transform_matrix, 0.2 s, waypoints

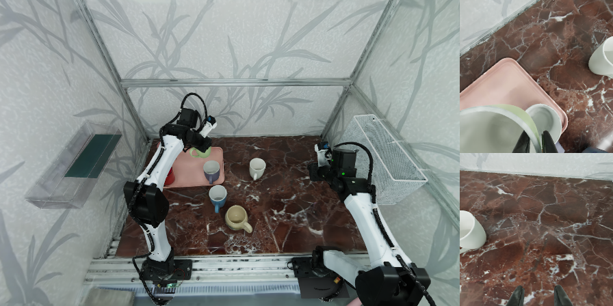R 332 -304 242, 76 7 -64, 10 -100 0, 23. L 460 142 253, 48 -40 -78, -64 -77 0, 10. Camera -128 51 889, 64 -1 -77, -2 -100 0
right matrix: 0.637 0.097 0.765 0.332 0.062 -0.995 0.074 -0.304 0.768 0.000 -0.640 0.242; gripper: 0.023
left matrix: 0.600 -0.638 0.482 0.460 -0.495 -0.770 -0.402 0.142 0.628 0.003 -0.778 0.253; gripper: 0.010

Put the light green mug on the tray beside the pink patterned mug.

right gripper: 0.024
left matrix: 0.670 -0.342 0.659 0.530 -0.254 -0.939 -0.230 0.204 0.698 -0.014 -0.716 0.258; gripper: 0.000
